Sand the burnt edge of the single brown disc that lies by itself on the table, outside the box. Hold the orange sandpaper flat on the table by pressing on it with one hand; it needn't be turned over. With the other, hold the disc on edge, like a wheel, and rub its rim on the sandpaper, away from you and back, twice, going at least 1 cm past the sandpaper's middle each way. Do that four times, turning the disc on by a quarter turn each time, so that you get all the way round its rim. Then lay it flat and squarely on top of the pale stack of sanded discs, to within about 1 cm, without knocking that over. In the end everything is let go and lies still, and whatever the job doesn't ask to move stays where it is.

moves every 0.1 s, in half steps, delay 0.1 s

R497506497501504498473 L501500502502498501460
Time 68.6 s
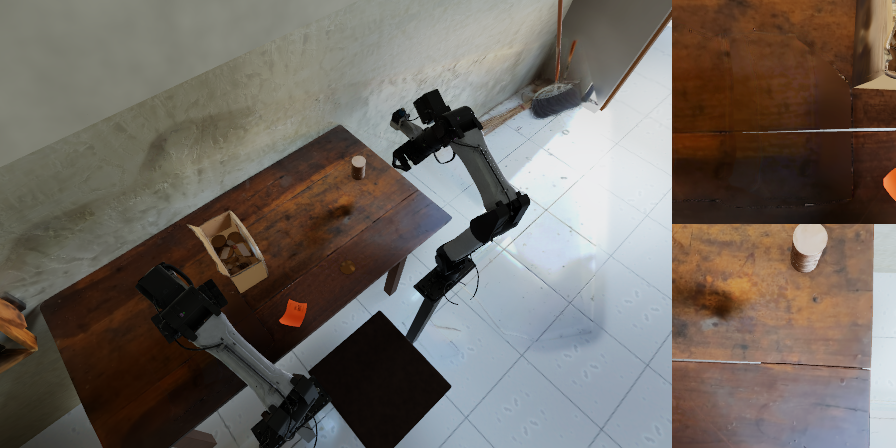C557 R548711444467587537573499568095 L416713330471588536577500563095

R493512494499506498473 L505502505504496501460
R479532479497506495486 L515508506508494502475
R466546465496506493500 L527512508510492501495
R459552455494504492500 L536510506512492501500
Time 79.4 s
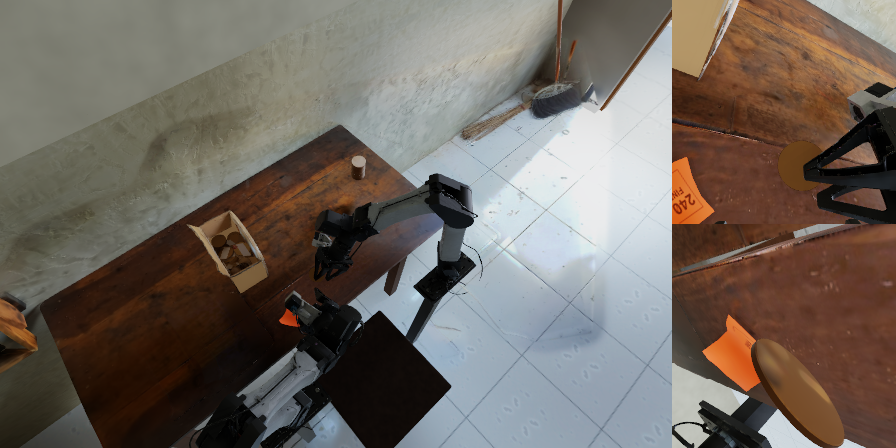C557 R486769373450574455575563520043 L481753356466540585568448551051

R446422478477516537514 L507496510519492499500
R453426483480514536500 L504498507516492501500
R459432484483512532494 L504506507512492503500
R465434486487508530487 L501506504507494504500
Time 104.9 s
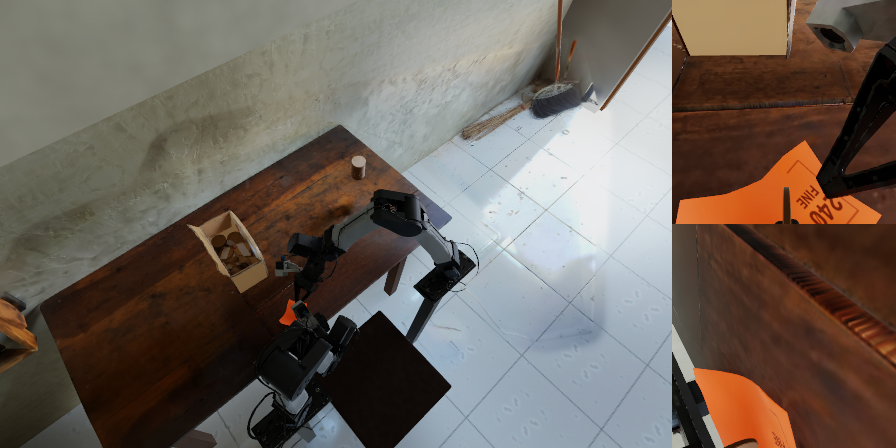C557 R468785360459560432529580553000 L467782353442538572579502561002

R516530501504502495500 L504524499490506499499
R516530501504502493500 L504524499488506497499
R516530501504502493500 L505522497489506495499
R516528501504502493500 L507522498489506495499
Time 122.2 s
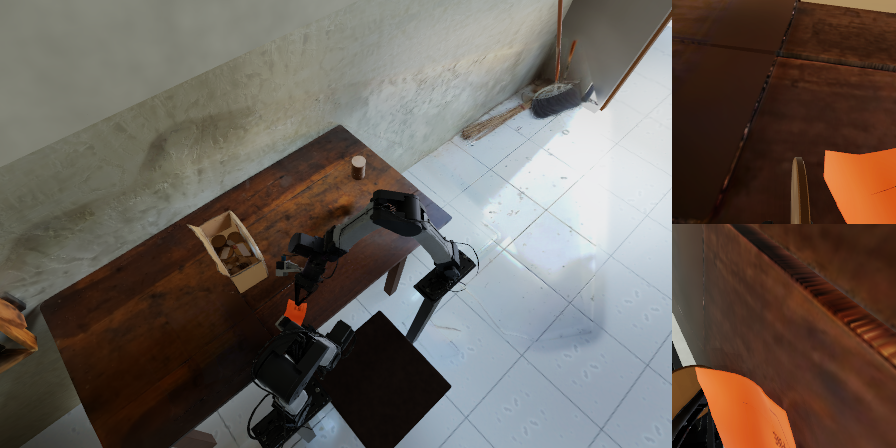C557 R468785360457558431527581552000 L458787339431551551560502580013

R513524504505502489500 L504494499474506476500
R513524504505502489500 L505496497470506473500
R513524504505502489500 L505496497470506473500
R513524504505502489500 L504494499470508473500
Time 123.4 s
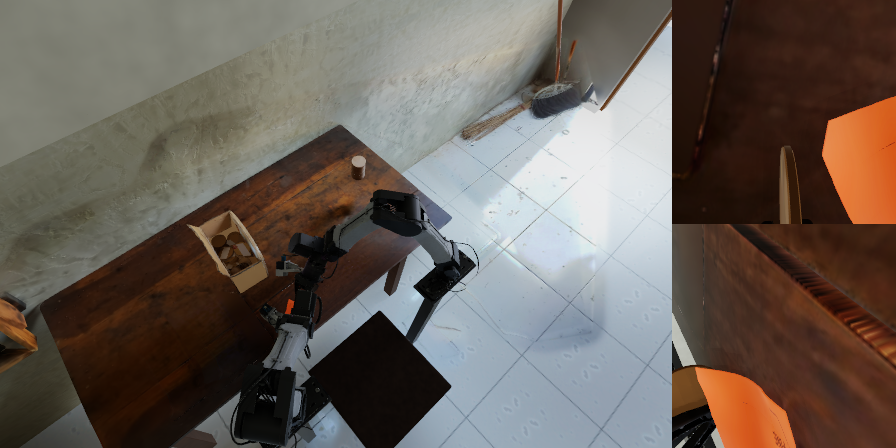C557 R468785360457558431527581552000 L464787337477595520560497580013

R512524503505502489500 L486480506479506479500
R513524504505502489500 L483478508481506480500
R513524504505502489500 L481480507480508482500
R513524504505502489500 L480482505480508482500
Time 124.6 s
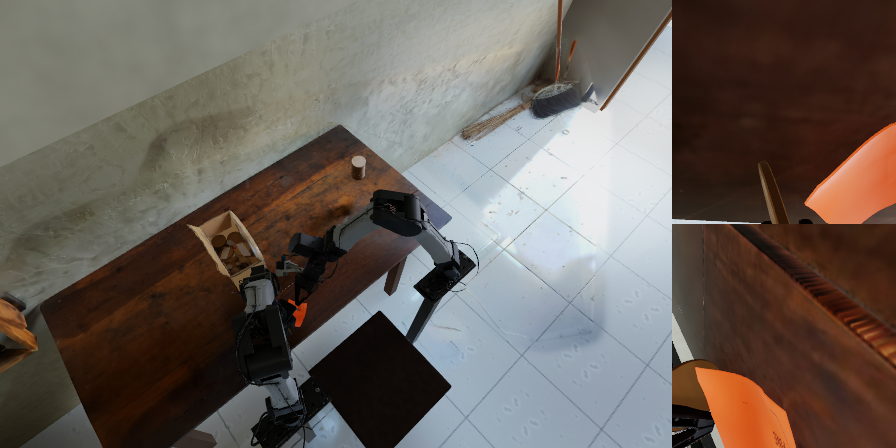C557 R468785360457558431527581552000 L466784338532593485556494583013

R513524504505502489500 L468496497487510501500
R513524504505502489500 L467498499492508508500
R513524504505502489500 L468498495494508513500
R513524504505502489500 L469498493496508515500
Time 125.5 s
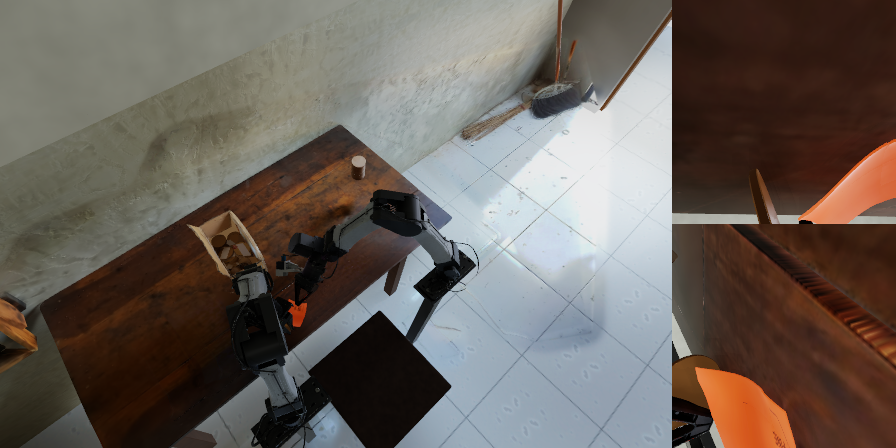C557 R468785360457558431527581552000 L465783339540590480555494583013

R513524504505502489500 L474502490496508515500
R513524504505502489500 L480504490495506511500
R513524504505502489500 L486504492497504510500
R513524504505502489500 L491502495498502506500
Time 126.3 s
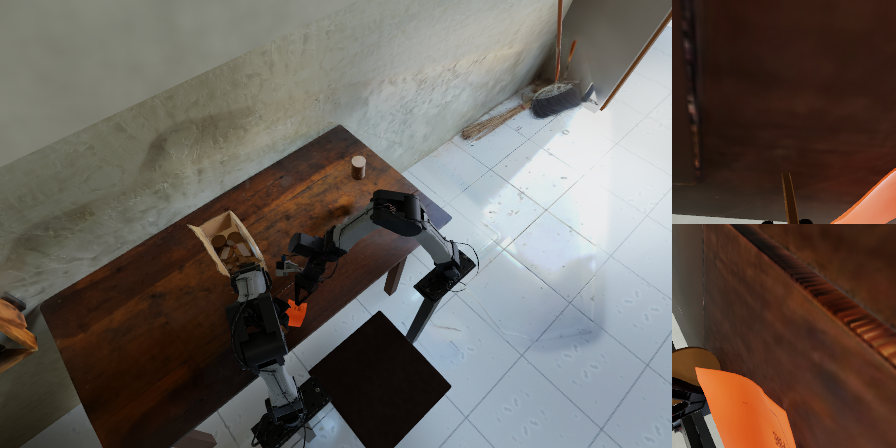C557 R468785360457558431527581552000 L461783338533592477559499581013

R512524503505502491500
R513524504505502489500 L499500502
R513524504505502489500 L498500506
R513524504505502489500 L494500507
R513524504505502489500 L491498510
R513524504505502489500 L486498513
R513524504505502489500 L486498513
R513524504505502489500 L490498507
R512524503505502491500 L491498504
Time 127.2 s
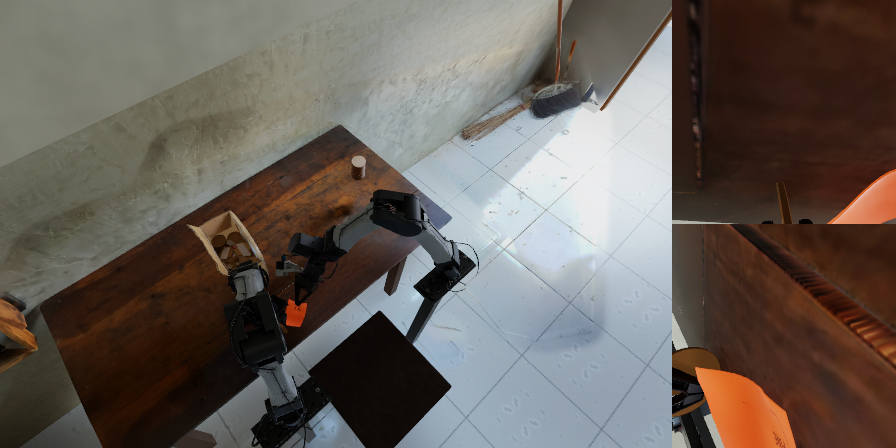C557 R468785360457558431527581552000 L459783340533592478558498581013

R513524504505502489500 L496498501
R513524504505502489500
R513524504505502489500
R513524504505502489500
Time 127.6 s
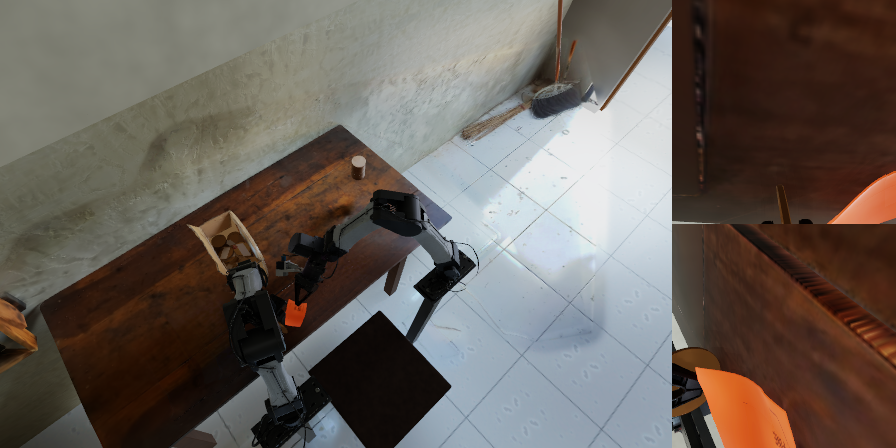C557 R468785360457558431527581552000 L459783341533592478558498581013

R513524504505502489500
R512524503505502491500
R512524503505502491500
R513524504505502489500
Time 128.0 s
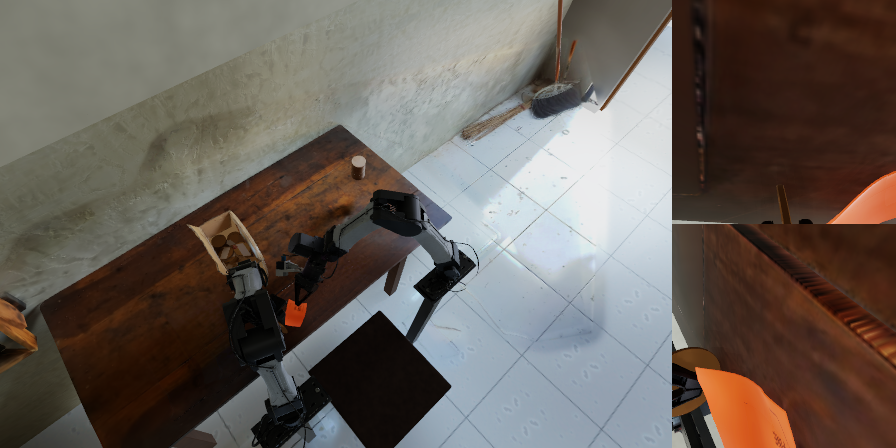C557 R468785360457558431527581552000 L459783341533592477559499581013

R513524504505502489500
R513524504505502491500
R513524504505502489500
R513524504505502489500
R512524503505502489500
R512524503505502491500 L500502500500500500488
R513524504505502489500 L500500500500500500487
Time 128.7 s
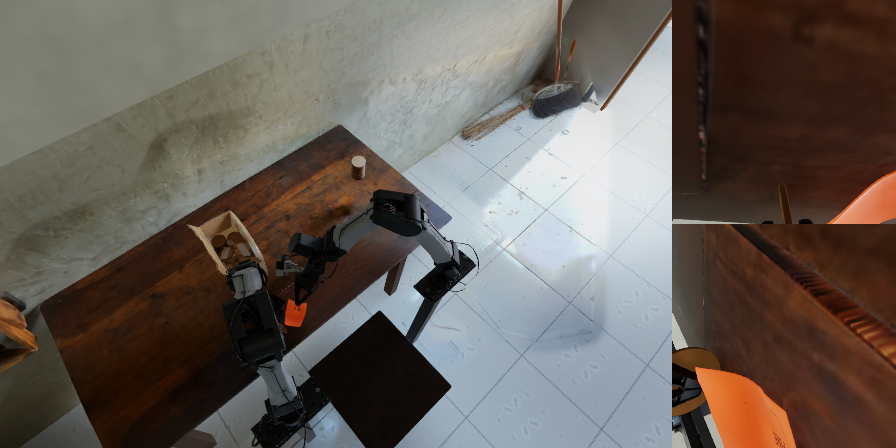C557 R468785360457558431527581552000 L458783340533591477559499581008

R513524504505502489500
R513524504505502491500
R512524503505502491500
R513524504505502489500
R513524504505502489500
R512524503505502491500
R513524504505502489500 L498500501501498502499
R513524504505502489500 L495500503504498507499
R513524504505502489500 L490496507510496515499
R512524503505502491500 L487492511514496523499
R512524503505502491500 L484490512523496536499
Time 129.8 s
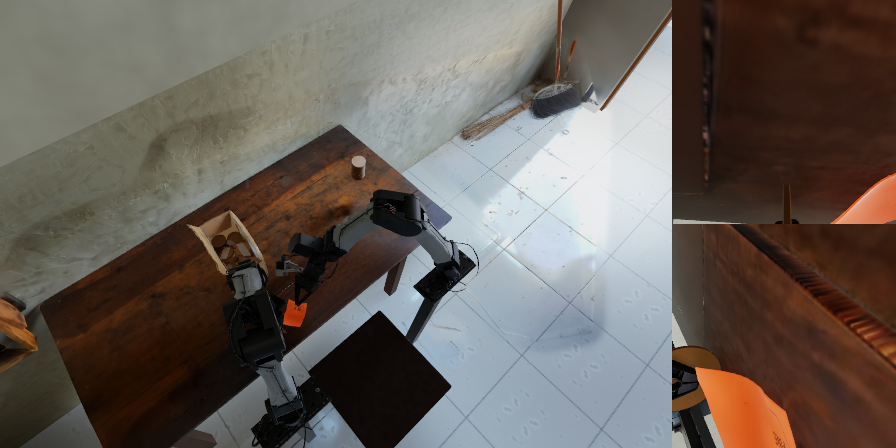C557 R468785360457558431527581552000 L458783340532592478558500581002

R513524504505502489500 L485490515532494542499
R513524504505502489500 L488492511535494545499
R513524504505502491500 L486494513537492546499
R512524503505502491500 L484496514536492548499
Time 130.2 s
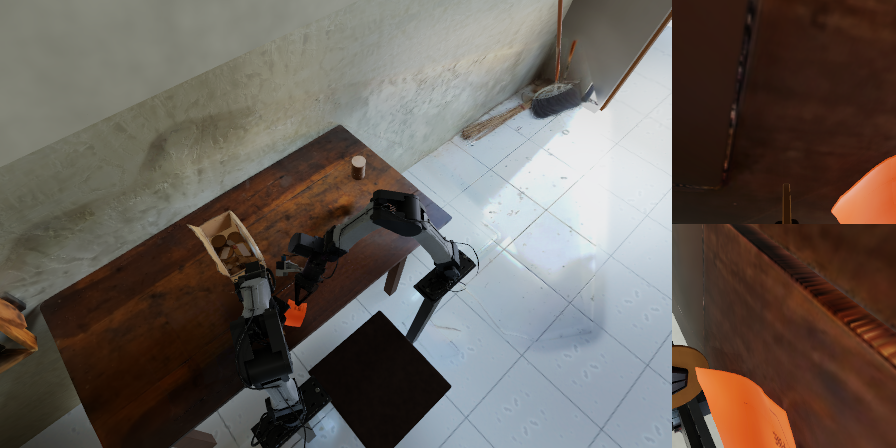C557 R468785360457558431527581552000 L457781339514598489559501581002

R513524504505502489500 L484496514536492548499
R513524504505502489500 L488496513537492544499
R513524504505502489500 L490496514538494542499
R513524504505502489500 L494500513531494530499
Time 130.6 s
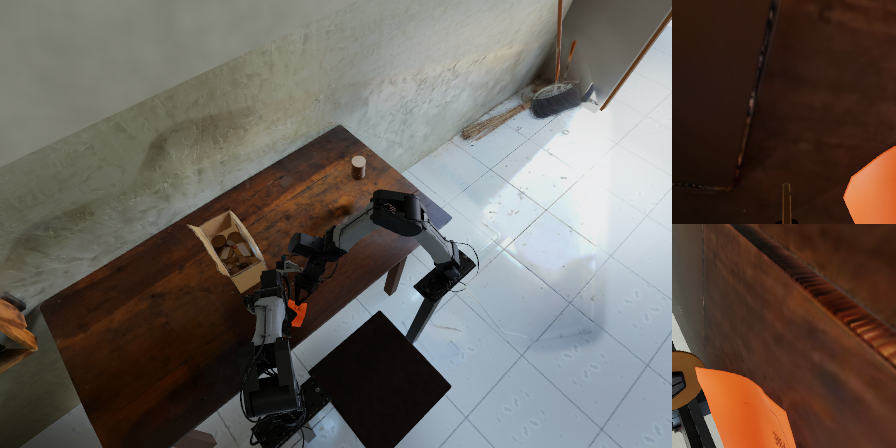C557 R468785360457558431527581552000 L457782338494600502559502580002

R513524504505502489500 L496502515524496519499
R513524504505502489500 L496502515518496511499
R513524504505502489500 L498506514514496508499
R512524503505502491500 L499508512513498506499
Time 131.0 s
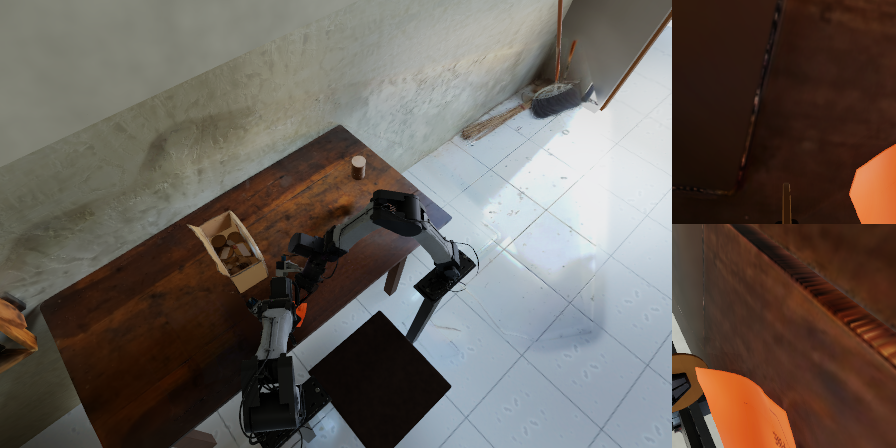C557 R468785360457558431527581552000 L457783337485599509560502580002

R513524504505502491500 L499508510512498503499
R513524504505502489500 L497506510510498503499
R513524504505502489500 L499502510510498503499
R513524504505502489500 L499502510510498503499
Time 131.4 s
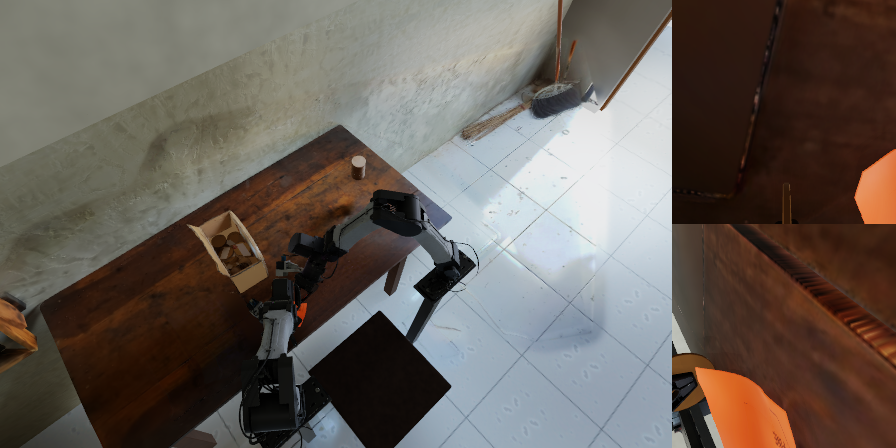C557 R468785360457558431527581552000 L458784337485598509560502580002

R513524504505502489500 L499502510510498503499
R512524503505502491500 L499502512510498503499
R512524503505502491500 L499502512510498503499
R513524504505502489500 L497502510508498502499
R513524504505502491500 L498502508506498502499
R512524503505502491500 L498502506
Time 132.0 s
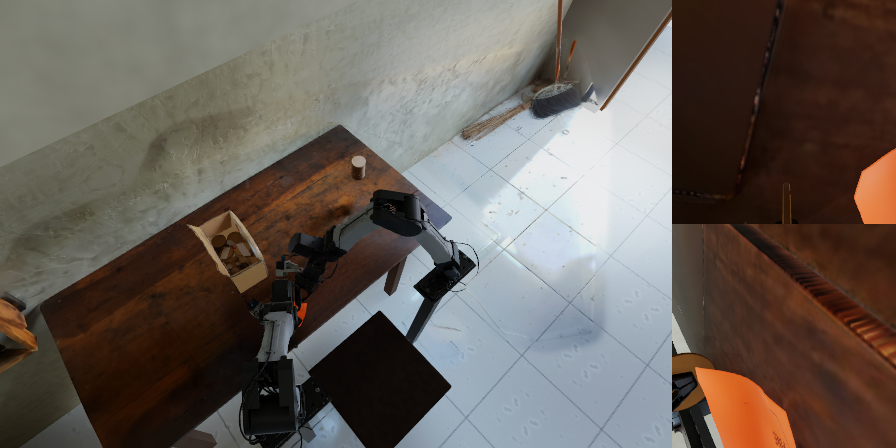C557 R468785360457558431527581552000 L458784337484598511559500581002

R512524503505502491500 L499502504
R513524504505502489500 L501504502
R513524504505502489500
R512524503505502491500
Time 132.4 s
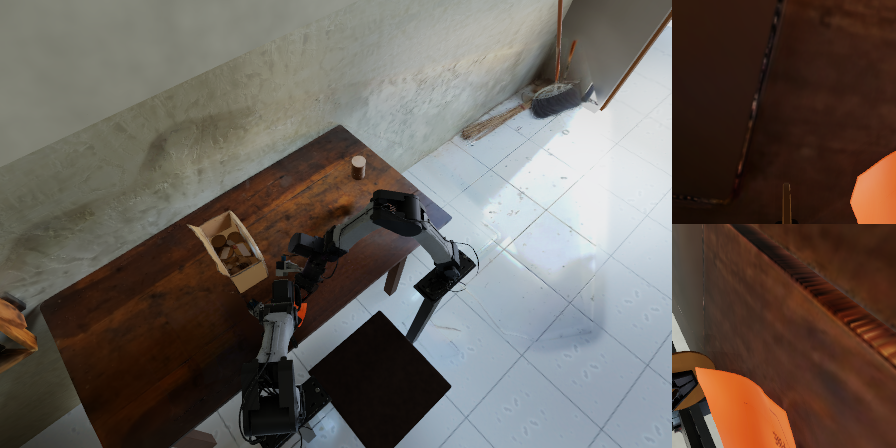C557 R468785360457558431527581552000 L457784337484598512559500581002

R512524503505502491500
R512524503505502491500
R513524504505502489500
R513524504505502489500
R513524504505502489500 L502502501498500499517
R513524504505504489500 L502500501500500500517
R513524504505502491500 L502500501498500499513
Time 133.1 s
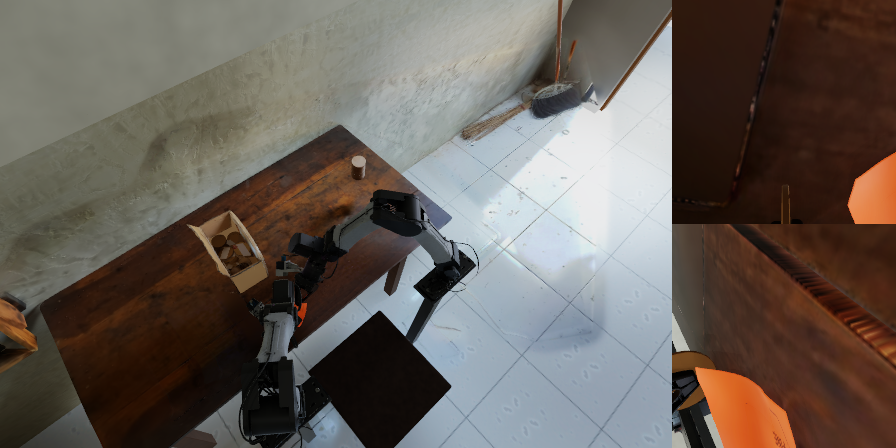C557 R468785360457558431527581552000 L457784338483598513559499581011

R512524503505502491500 L501496498
R513524504505502489500 L501496498
R513524504505502489500 L501496498
R513524504505502489500 L501494498
R513524504505502491500 L501496498
R513524504505502491500 L501496498
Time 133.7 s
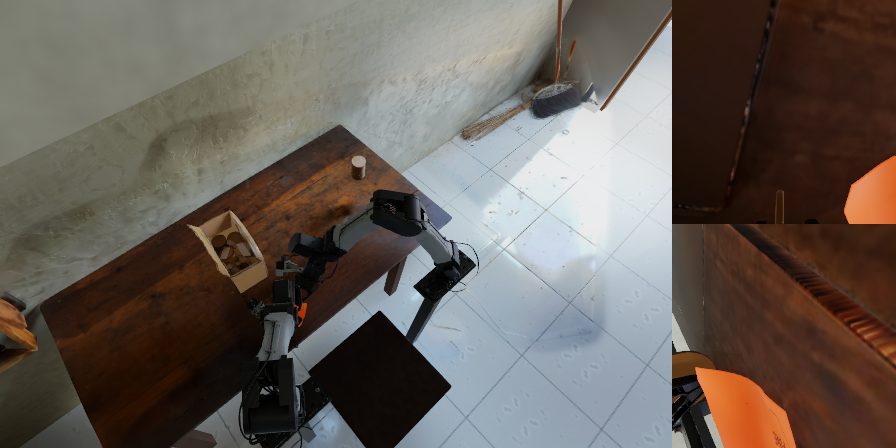C557 R468785360457558431527581552000 L457784338483598513559499581018

R513524504505502489500 L500494500
R513524504505502489500 L499494502
R513524504505502489500 L499496504
R513524504505502489500
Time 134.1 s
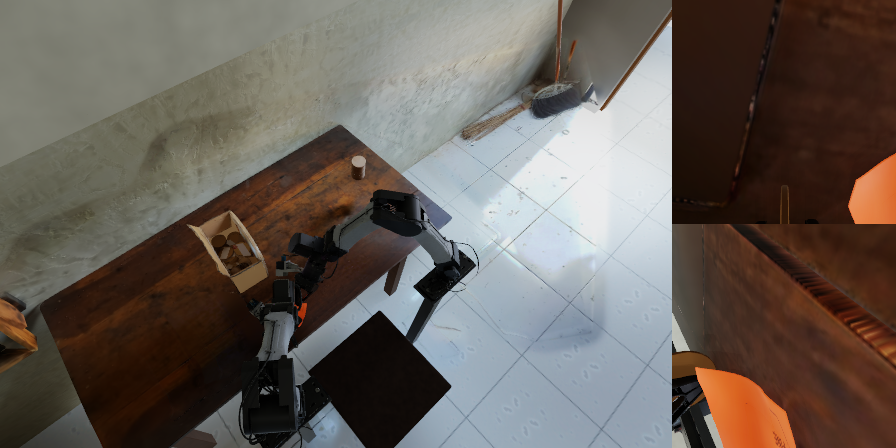C557 R468785360457558431527581552000 L457784338483598512559500581018

R513524504505502491500
R513524504505502489500
R513524504505502489500 L504500499499502496500
R513524504505502491500 L508500494494504490500
R512524503505502491500 L513502491490506483500
R513524504505502489500 L514502487484508477500
R513524504505502489500 L515504485478508469500
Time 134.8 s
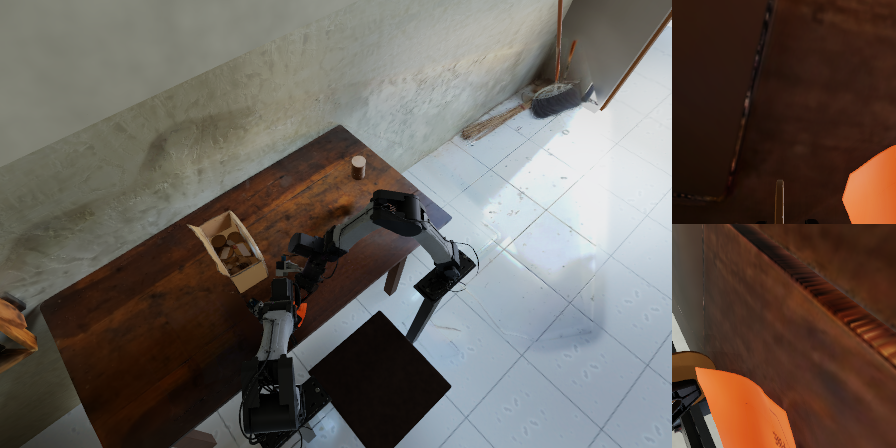C557 R468785360457558431527581552000 L458783338487599511559499581018

R513524504505502491500 L517502484475508464500
R512524503505502491500 L517500484474506461500
R512524503505502489500 L518500482472506459500
R513524504505502489500 L518498482472506459500
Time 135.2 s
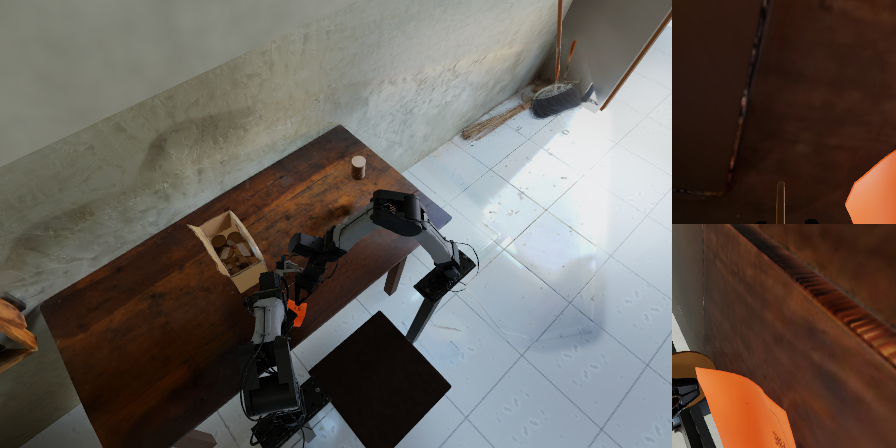C557 R468785360457558431527581552000 L458783338502600500559499581018

R513524504505502489500 L518498480472506459500
R513524504505502491500 L518498480472504459500
R513524504505502489500 L516496480474504459500
R513524504505502489500 L513498483477502464500
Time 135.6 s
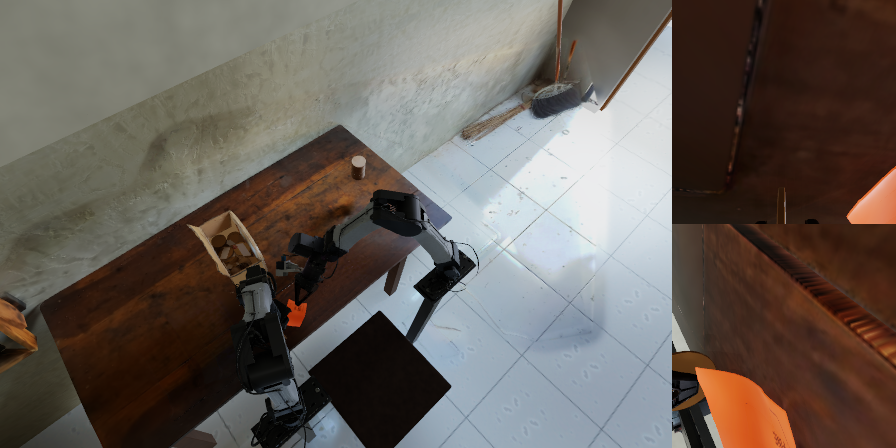C557 R468785360457558431527581552000 L458783338518597487559499581018

R513524504505502491500 L513498485480502469500
R513524504505502489500 L512498487486502477500
R513524504505502489500 L510500488488500484500
R513524504505502489500 L510498486491500487500
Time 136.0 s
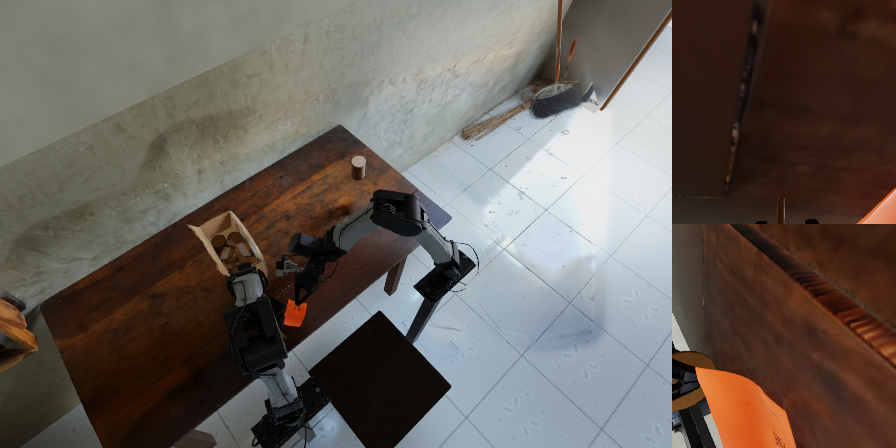C557 R468785360457558431527581552000 L457783338528594480559499581018

R512524503505502491500 L510498486493500490500
R513524504505502489500 L513498485494500490500
R513524504505502489500 L513498485494500492500
R513524504505502491500 L513500485494500492500
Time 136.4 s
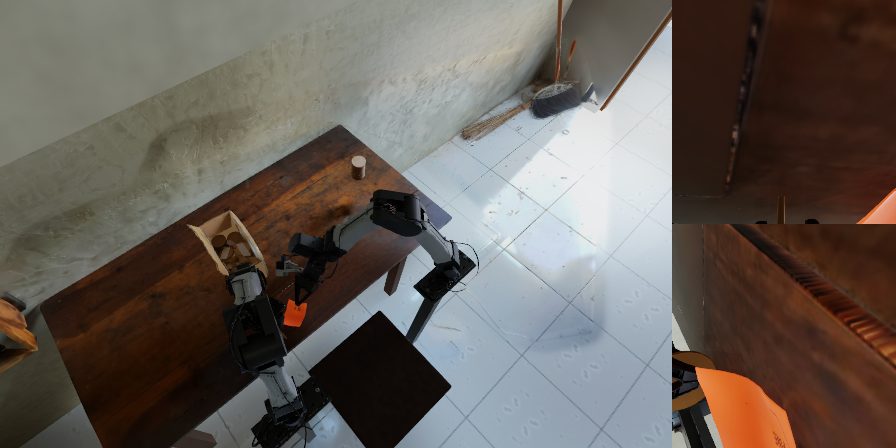C557 R468785360457558431527581552000 L457783339530593479559499581018

R513524504505502489500 L511500484494500492500
R513524504505502489500 L510500486494500492500
R513524504505502491500 L508500488495500495500
R513524504505502491500 L507502491
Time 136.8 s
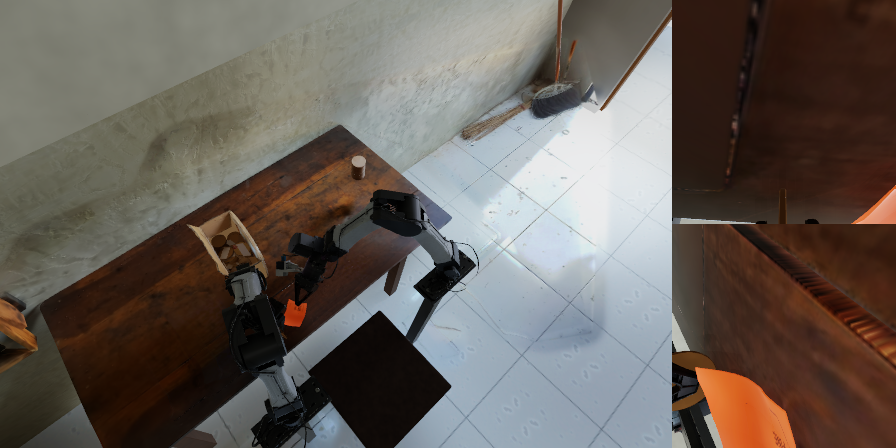C557 R468785360457558431527581552000 L458783338532592478559499581018

R513524504505502489500 L504502495
R513524504505502489500 L501502496
R513524504505504491500 L501502496
R513524504505502491500 L501502496
R513524504505502489500
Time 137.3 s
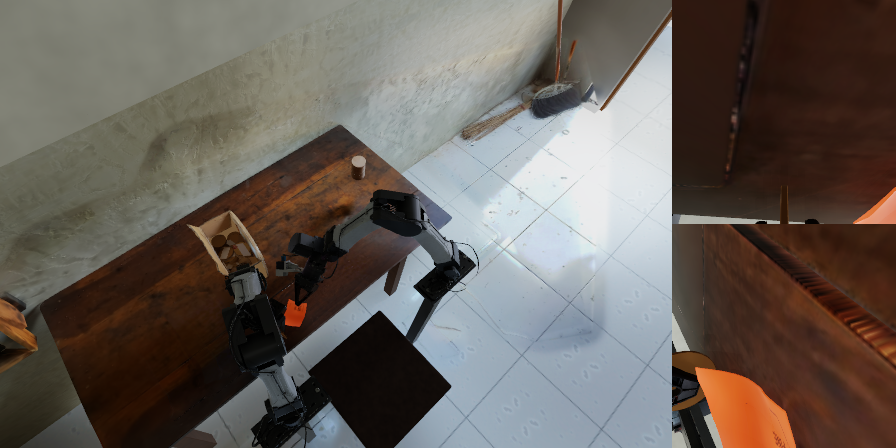C557 R468785360457558431527581552000 L458783337533592477559499581018

R513524504505502489500
R512524503505502489500
R513524504505502489500
R513524504505502489500 L500500500500500500482
R513524504505502489500 L500500500500500500482
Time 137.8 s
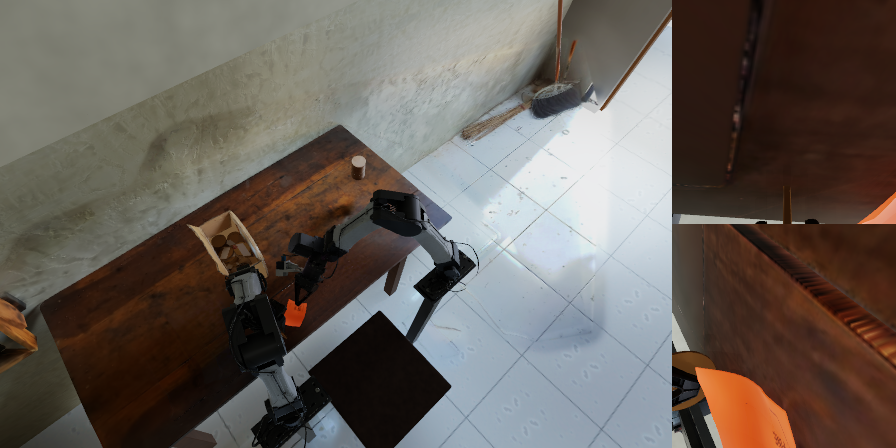C557 R468785360457558431527581552000 L458783337533592477559499581011

R513524504505502489500 L500500500500500500495
R513524504505502489500
R512524503505502491500
R513524504505502489500
R513524504505502489500
R513524504505502489500
R513524504505502489500 L498498499501500502499
R512524503505502489500 L498494499
R513524504505502489500 L496486501506498508499
R513524504505502491500 L496476501511500512499
R512524503505502491500 L493464504516500517499
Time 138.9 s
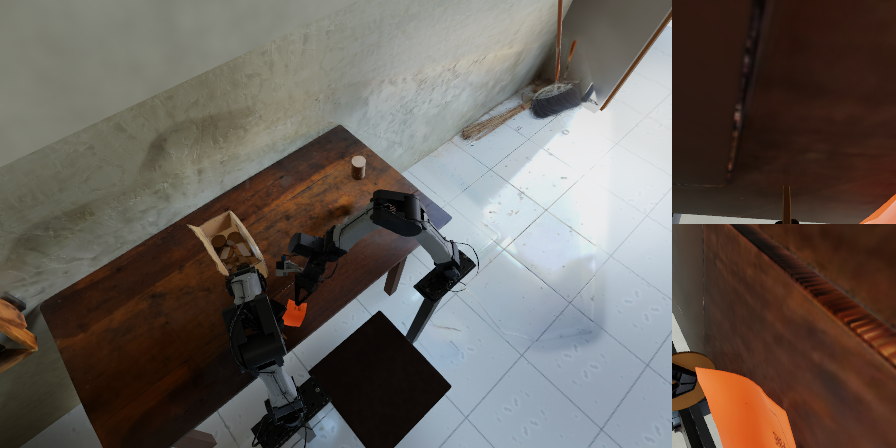C557 R468785360457558431527581552000 L459783336533592477559499581002

R513524504505502489500 L490456514523498523499
R513524504505502489500 L488462521527498528499
R513524504505502491500 L489470524531498532499
R513524504505502489500 L485480531537496538499
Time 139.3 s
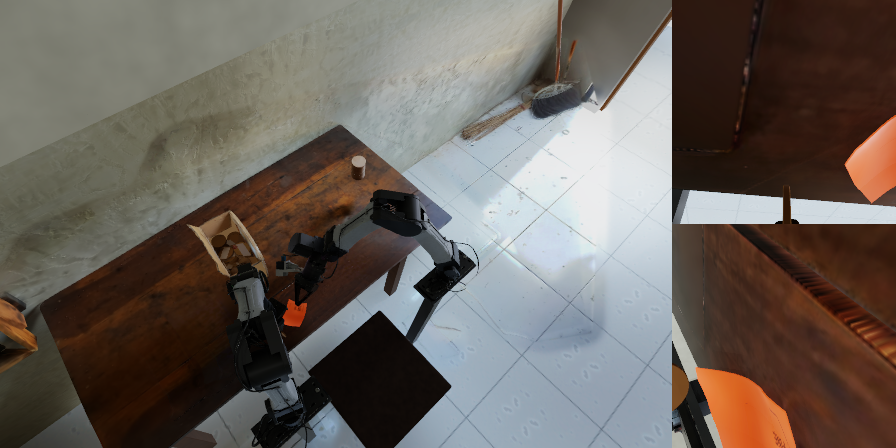C557 R468785360457558431527581552000 L459777336526596486559496580002

R513524504505502489500 L481484536544496542499
R512524503505502491500 L482486541548496543499
R513524504505502491500 L482484543550494543499
R512524503505502491500 L481482546552494544499
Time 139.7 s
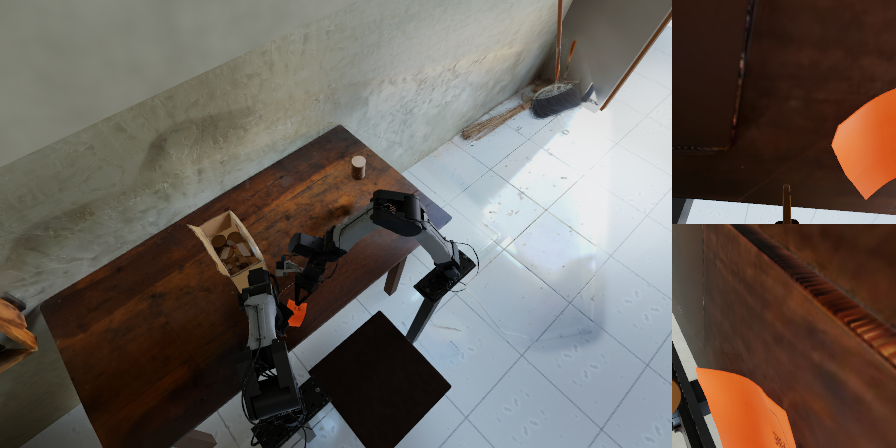C557 R468785360457558431527581552000 L459776337510599501562493578002

R512524503505502491500 L480480548552494544499
R513524504505502489500 L480476550554492544499
R513524504505502489500 L479474552555492542499
R513524504505502489500 L479470552556490543499
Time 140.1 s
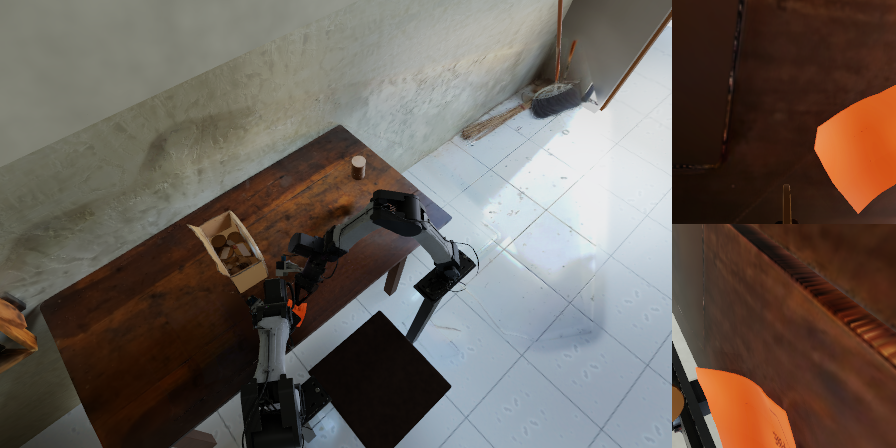C557 R468785360457558431527581552000 L460777338493598519565490575002

R513524504505502491500 L481466553559490542499
R513524504505502489500 L485460560563488543499
R513524504505502489500 L490456564565488541499
R513524504505502491500 L496452567566486539499
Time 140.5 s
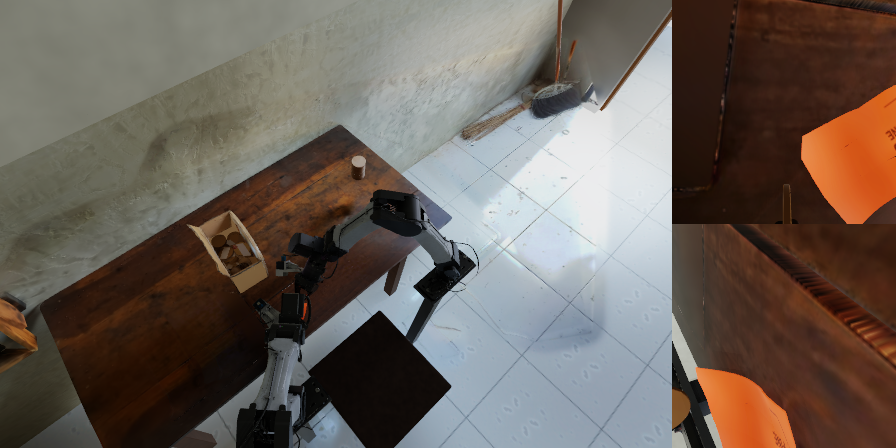C557 R468785360457558431527581552000 L461777339476590537569488571002

R513524504505502489500 L499448568569486536499
R513524504505502491500 L503444569571486535499
R513524504505502491500 L506440568572488531499
R513524504505502489500 L511436565573488529499
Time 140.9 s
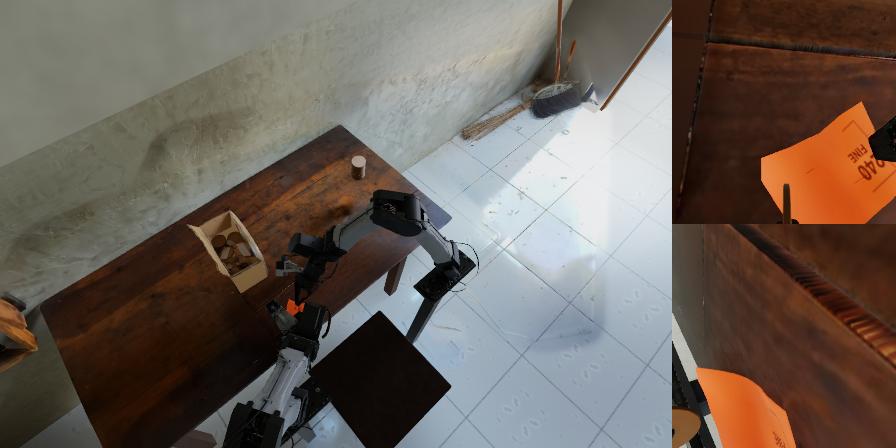C557 R468785360457558431527581552000 L463777344463575555574488566002

R513524504505502489500 L515434565576488526499
R512524503505502491500 L519436559572490525499
R513524504505502489500 L521440552571490522499
R513524504505502489500 L517454542557492520499
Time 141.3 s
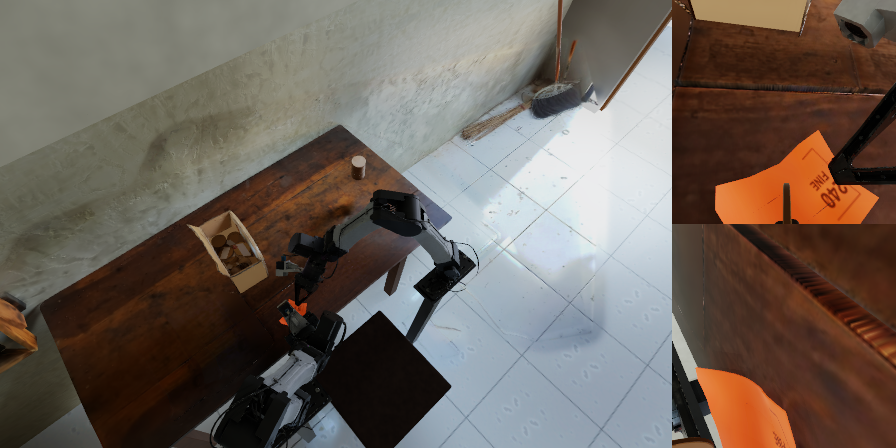C557 R468785360457558431527581552000 L466777349454554570578488561002

R512524503505502491500 L515470533542496520499
R513524504505504491500 L507482525527496516499
R512524503505502491500 L507488521518496511499
R513524504505502489500 L503488518513496506499
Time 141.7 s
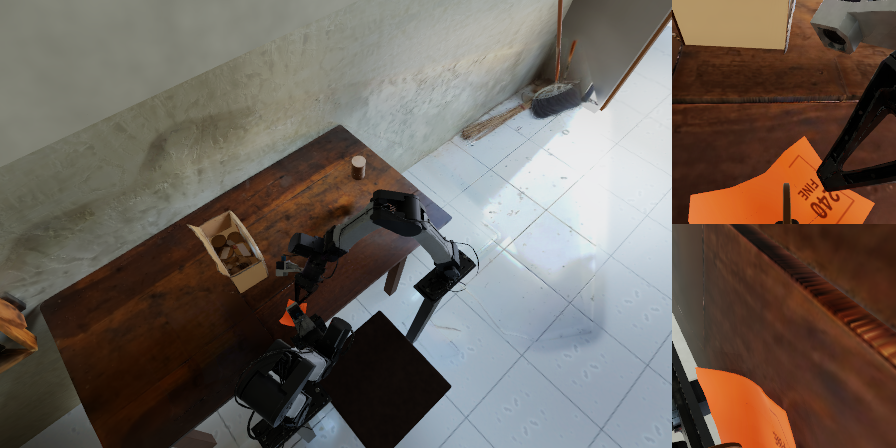C557 R468785360457558431527581552000 L467781351449543574581495559002

R513524504505502489500 L506482516512496503499
R513524504505502489500 L506484516512496503499
R513524504505502489500 L506490514507496504499
R513524504505502489500 L506494514505498504499
